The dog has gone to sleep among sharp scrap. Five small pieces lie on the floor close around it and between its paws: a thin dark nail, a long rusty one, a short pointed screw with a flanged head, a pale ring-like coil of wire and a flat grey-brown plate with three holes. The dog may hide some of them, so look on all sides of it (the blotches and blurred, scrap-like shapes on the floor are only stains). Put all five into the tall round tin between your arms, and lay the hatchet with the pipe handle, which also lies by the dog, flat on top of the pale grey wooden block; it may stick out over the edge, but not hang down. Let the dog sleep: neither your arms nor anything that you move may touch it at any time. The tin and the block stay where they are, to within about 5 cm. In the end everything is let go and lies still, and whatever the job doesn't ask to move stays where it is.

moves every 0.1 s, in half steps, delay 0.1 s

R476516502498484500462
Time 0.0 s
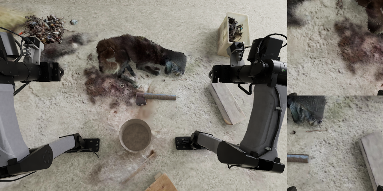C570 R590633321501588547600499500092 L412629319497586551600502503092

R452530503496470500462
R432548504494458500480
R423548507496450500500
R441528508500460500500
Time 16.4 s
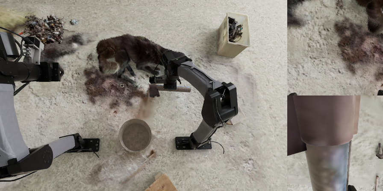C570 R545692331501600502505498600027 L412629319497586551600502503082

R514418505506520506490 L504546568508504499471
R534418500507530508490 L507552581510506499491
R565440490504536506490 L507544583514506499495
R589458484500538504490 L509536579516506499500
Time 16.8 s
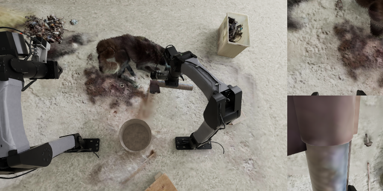C570 R547682332499600505512496599027 L412637326498586550600501501044

R587474485500536502490 L510528571516506497500
R585486483500532502490 L510528567514506497500
R583496479498530502490 L512530565514506497500
R582502477498528502490 L514532561512508497500
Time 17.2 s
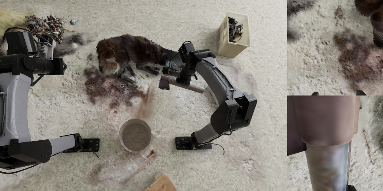C570 R561676331499600506530495595027 L412643335498584554600502499044

R583502479498530502490 L514534561510508497500
R583500479500528502490 L514532561512508497500
R579500481500526502490 L516532559510508497500
R581502481500526502490 L518534557510510497500
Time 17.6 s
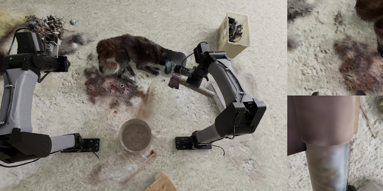C570 R575675329501600505546496589027 L412649342499583556600503498044

R581504481500526502490 L516532559510510495500
R577506481500522502490 L517532555510510495500
R579504479500522502490 L519532553510510495500
R581502479500522502490 L519532553510510495500
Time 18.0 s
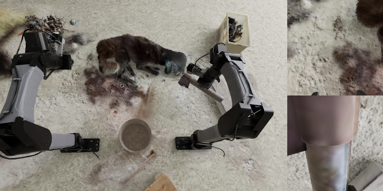C570 R588674327501600505559495581027 L412654348500582558600503496044

R577502481500520502490 L521530551510512497500
R579500483502522502490 L521532553510512497500
R581500487502522500490 L521532551510512497500
R579498493504520500490 L521530549508512497500
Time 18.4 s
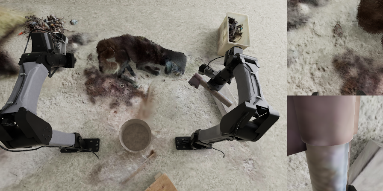C570 R601674324502600503570496571027 L412659354501580560600503495044

R582502497504522500490 L521530549508512497500
R588508502504522500490 L521530549510512497500
R586516505502522500490 L521526547510512497500
R588530506500524502490 L521524549510512497500
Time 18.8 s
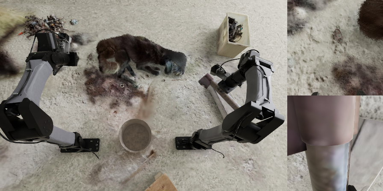C570 R615673320503600504581495559027 L413665361502579561600502494044

R588536506502524502490 L521524549510512497500
R588536508502522500490 L521520549510514497500
R587544511506524500490 L521516553512514497500
R589554518508526499490 L520512557514514497500
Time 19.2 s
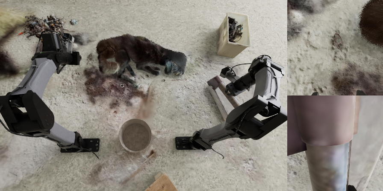C570 R627676317501600500589499546027 L413671366503578562600502492044

R575550521508522497490 L519504553516512497500
R557554524508520497490 L520502557516514497500
R541556525510520497490 L522502562518514499500
R531556524508516497490 L522510566516514499500
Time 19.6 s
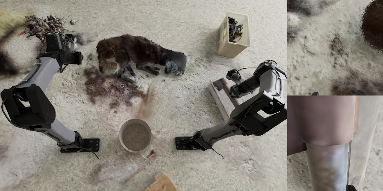C570 R635682316501600501593498537027 L413676371505577563600501491044

R523562517506512500490 L522514566516514499500
R513572509502508502490 L522512566516514497500
R508578504500506504490 L520508565516514497500
R504578500500506506490 L520506561516514497500
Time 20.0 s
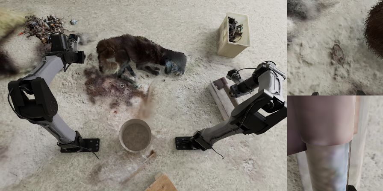C570 R637685318503600503594496534027 L414682376506577564599501489044

R504576500498504506490 L521506555516514497500
R502572498498504506490 L521506549516514499500
R500570496498504508490 L521506547516514499500
R500564494498504508490 L521506547516514499500
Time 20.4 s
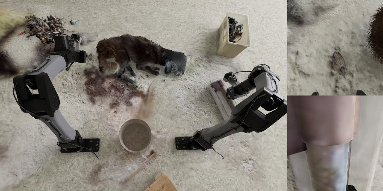C570 R637693317501600500594499534027 L414687382508575566599501487044

R497560492496504508490 L521504547516514497500
R498552494498504508531 L520504539512512497500
R498548494498504506531 L518504531510512499500
R498546494498504506525 L517504523510510499500
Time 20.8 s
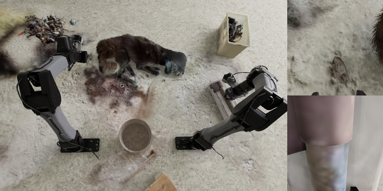C570 R637695317500600499594500533043 L414691385509574567599501486044

R498544494498504506500 L515504519510510499500
R497542492498504506500 L515506517508510499500
R497538492498504506500 L515512515506510498500
R500512494498504506500 L513516511504508498500
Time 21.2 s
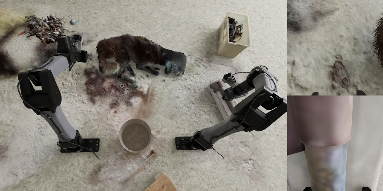C570 R637695317500600499594500533056 L414691386509572568599502485044

R500492496 L513514511504508498500
R500478496498502504500 L513512509504508498500
R493492488496502506500 L513510509504508498500
R487500479494502508500 L514512507504508498500
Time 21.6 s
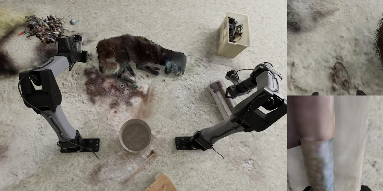C570 R639689320503600503594496533056 L414692387509572569599502485044

R487508479491502509500 L514514507502508498500
R491508483491502509500 L514514505502508498500
R493508486492502507500 L514516505502508498500
R493510484492502507500 L514514505502508498500
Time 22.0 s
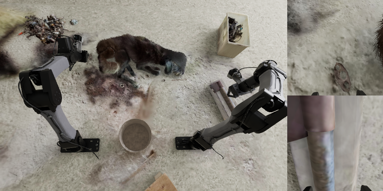C570 R639684320503600503594496533056 L414692387509571569599502485044

R491514483492502507500 L512516505502508498500
R493514484492502507500 L512516503502508498500
R495516486492502507500 L512516503500508498500
R495518486492502507500 L512516503500508498500
